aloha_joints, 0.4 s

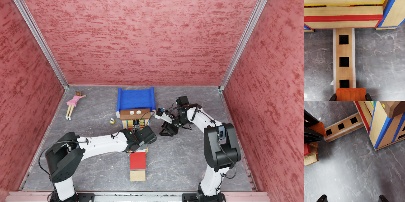R joints 12 104 71 -47 -41 -52, 328 -122 95, 0 67 -75, 93 -27 -25, 55. L joints -57 106 70 -36 -24 -56, 275 11 56, 49 0 -87, 4 -100 3, 30. Camera -126 -62 893, 64 0 -77, 0 -100 0
[-0.986, 1.854, 1.229, -0.636, -0.412, -0.975, 0.31, 0.214, 1.808, 1.244, -0.819, -0.709, -0.909, 0.57]

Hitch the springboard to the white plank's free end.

[-0.976, 1.844, 1.206, -0.637, -0.422, -0.966, 0.00, 0.215, 1.809, 1.239, -0.818, -0.711, -0.903, 0.59]
